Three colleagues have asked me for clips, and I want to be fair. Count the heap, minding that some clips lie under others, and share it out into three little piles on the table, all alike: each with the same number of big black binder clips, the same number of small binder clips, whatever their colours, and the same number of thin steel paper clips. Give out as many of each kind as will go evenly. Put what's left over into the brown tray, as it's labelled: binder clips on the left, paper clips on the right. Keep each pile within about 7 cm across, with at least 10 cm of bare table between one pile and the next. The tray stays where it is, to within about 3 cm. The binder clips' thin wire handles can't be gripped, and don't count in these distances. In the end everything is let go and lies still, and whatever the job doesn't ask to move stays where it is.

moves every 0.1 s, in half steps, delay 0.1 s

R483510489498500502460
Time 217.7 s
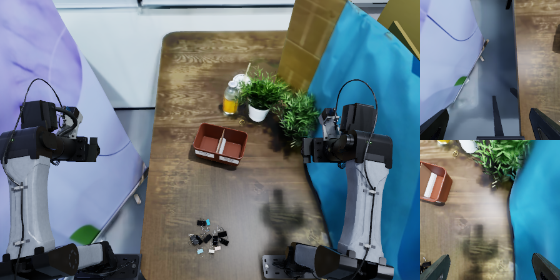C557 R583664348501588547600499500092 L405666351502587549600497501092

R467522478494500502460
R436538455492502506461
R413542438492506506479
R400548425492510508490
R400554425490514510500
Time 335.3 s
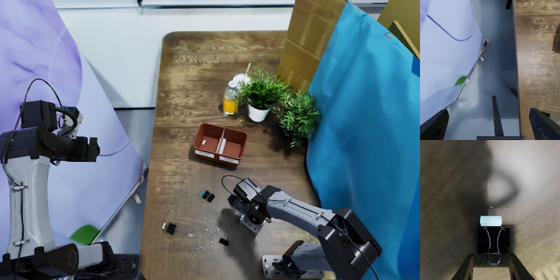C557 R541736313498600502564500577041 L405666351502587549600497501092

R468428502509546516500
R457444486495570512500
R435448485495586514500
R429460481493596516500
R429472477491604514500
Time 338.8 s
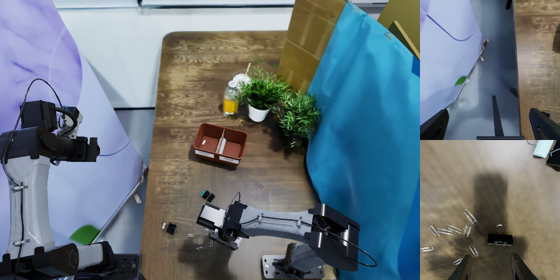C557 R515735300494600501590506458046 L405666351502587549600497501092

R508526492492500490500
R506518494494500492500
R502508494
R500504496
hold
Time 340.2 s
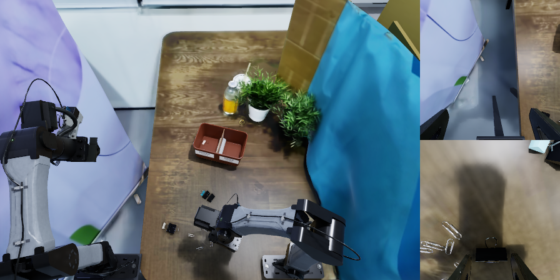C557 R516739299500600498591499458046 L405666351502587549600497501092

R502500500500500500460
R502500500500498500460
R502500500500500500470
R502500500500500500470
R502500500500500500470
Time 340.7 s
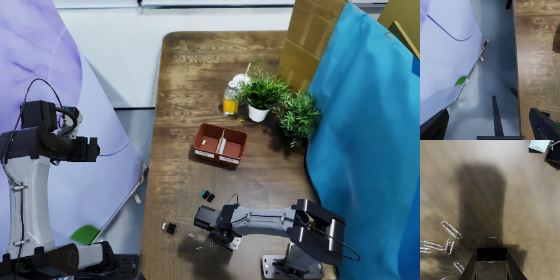C557 R516739299500600498591499458031 L405666351502587549600497501092

R492478504503500512490
R480454507509500522490
R478444509511500527490
R480446509509500524490
R490468506505500514490
R496482502504500508490
R498488502502500506490
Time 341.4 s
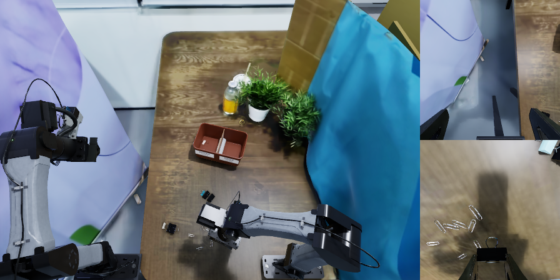C557 R512731300488599502590512458031 L405666351502587549600497501092

R498490502
R498492502
R500492502
R500494502
hold
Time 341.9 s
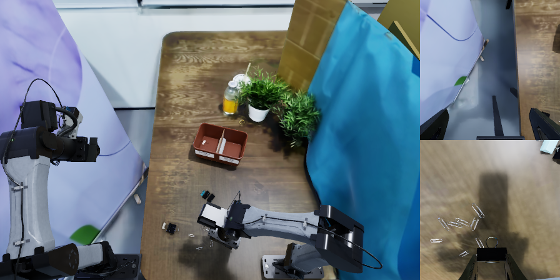C557 R512730300486599503590514458031 L405666351502587549600497501092

hold
hold
hold
hold
hold
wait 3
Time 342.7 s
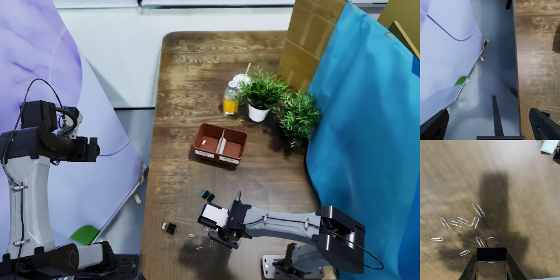C557 R512730300486599503590514458031 L405666351502587549600497501092

hold
R499492520504492498490
R496486542508482496490
R492470586516466493490
R486456621524450491490
R485452651531436489490
R492452660533428484490
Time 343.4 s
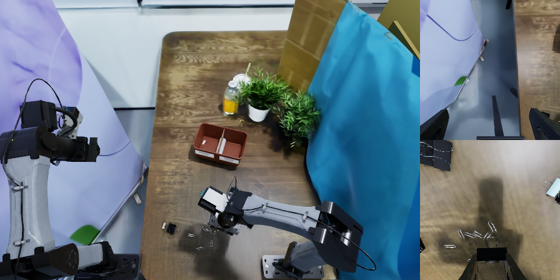C557 R511725316486599508596516475031 L405666351502587549600497501092

R498454662535422482490
R500452664535420480490
R500452664535420478490
R500454664535420478490
R498458662533420478490
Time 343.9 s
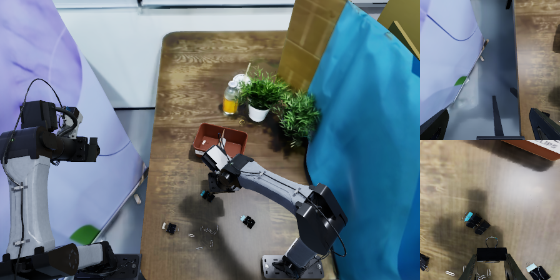C557 R511716345486597522598510516031 L405666351502587549600497501092

R496460662533420478490
R486462664533420478490
R480466661531422477490
R462476658531422479490
R451486652529422479490
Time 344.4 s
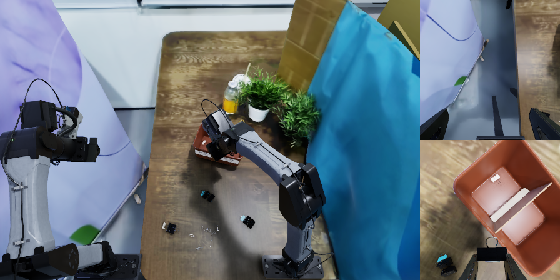C557 R509707378483591537581492558031 L405666351502587549600497501092

R440510631525428481490
R436530613521434483490
R454568572505454484490
R474598543489472483490
R491616518481488485490
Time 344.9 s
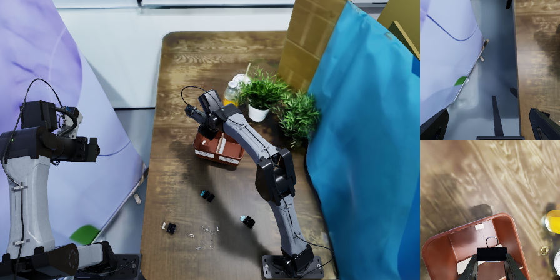C557 R499711400478588541552475582031 L405666351502587549600497501092

R497620512479494489490
R502598506482498491490
R500576506486500495490
R500542508492500498490
R500522510
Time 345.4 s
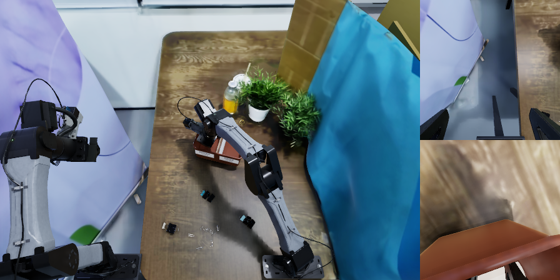C557 R499731400485594529546481587031 L405666351502587549600497501092

R498512510498502502514
R500514508498502502510
R500516508498502502508
R500516506
R500516506
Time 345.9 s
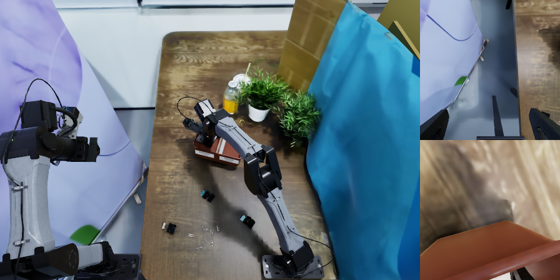C557 R498731401485594529546481587041 L405666351502587549600497501092

R500512504
R500506504
hold
hold
hold
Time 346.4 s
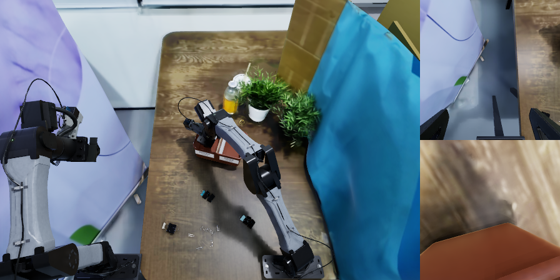C557 R499733401484595528546482587041 L405666351502587549600497501092

hold
R498468502506500504500
R498436504512500507500
R498390504519500511500
R498344504527500515500
R511336481525500515500
R526354457519498511500
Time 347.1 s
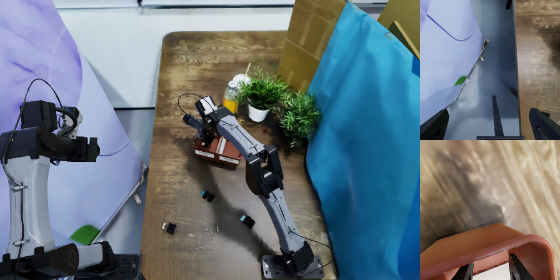C557 R498723403480592535547478585041 L405666351502587549600497501092

R551410408504494502500
R566456377492490496500
R551488350487486489476
R528496341486484491476
R496502338488484491489
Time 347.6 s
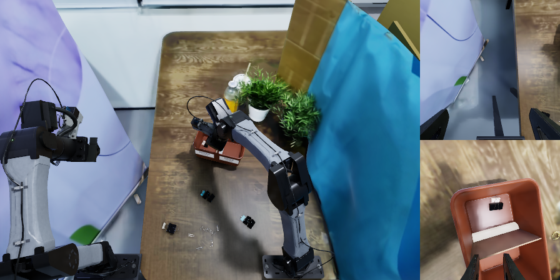C557 R508711383480592532545479587023 L405666351502587549600497501092

R468508330488482491500
R454516332488484491500
R458522338487488489500
R462524342487492487500
R464526342487494487500
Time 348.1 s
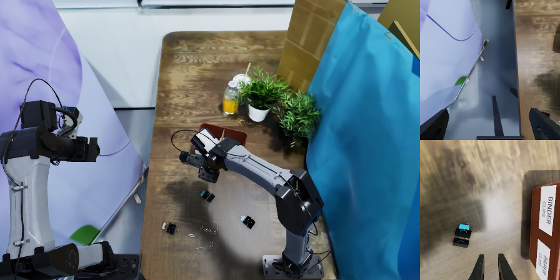C557 R498716350481596519530488595017 L405666351502587549600497501092

R466526344489496487500
R468524344489496487500
R469526350489496487500
R471532358487498487500
R485544387489500487500
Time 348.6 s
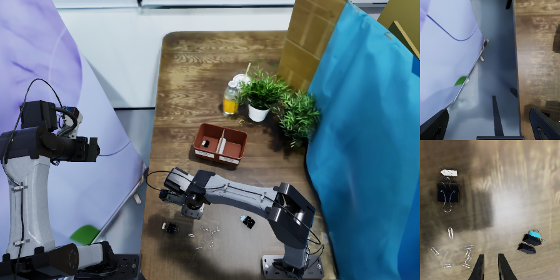C557 R486721319486599507520495598017 L405666351502587549600497501092

R496558412491502488500
R507560444494504490500
R514554463496504490500
R519540477496502490500
R521526483498502492500
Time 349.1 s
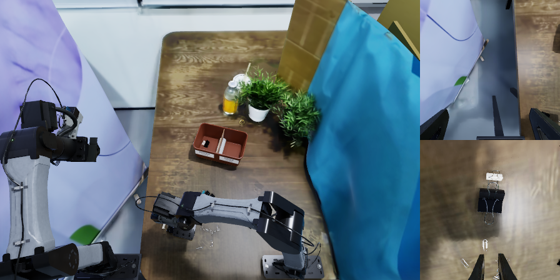C557 R481729306489599504519499598017 L405666351502587549600497501092

R519518485498500494500
R521516485498498494500
R521514485498498494500
R521514485498498494500
R515508487
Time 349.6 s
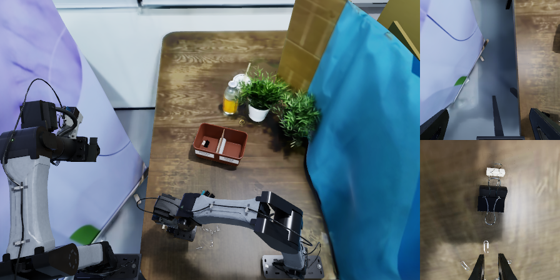C557 R483731305491600503520499598017 L405666351502587549600497501092

R506502492
R502498496
R500496500
R500494500
R500494500
R498494500
R498494500
R498494502
R498494502
R498494502
R498494502
R498494502
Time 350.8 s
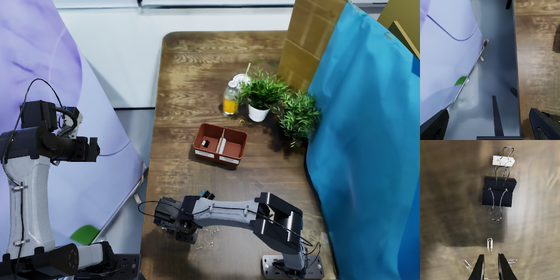C557 R484732304493600502520499598017 L405666351502587549600497501092

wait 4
R508520498498498492500
R516540497497496486500
R518550495495496482500
R522562495495496478500
R522560495495496480500
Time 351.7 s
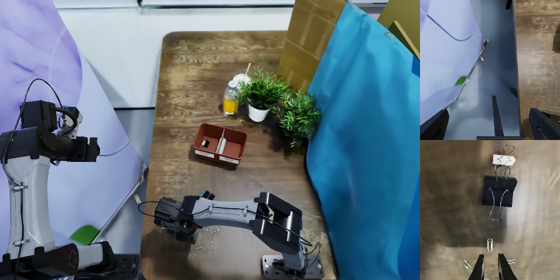C557 R484734304494600502520500598017 L405666351502587549600497501092

R518550495495496482500
R516536497497496486500
R514532497497496488500
R512528499498498490500
R512528499498498490500
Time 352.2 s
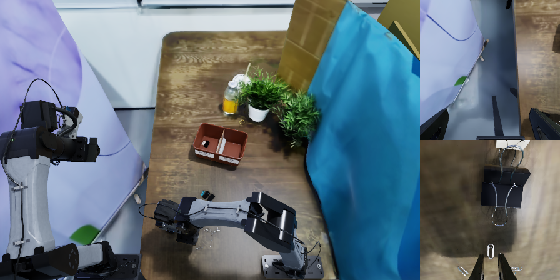C557 R486738303499600500519500598017 L405666351502587549600497501092

R512528499498498490500
R512528499498498490500
R510524498498498492500
R506514498498498494500
R504506498
R502506500
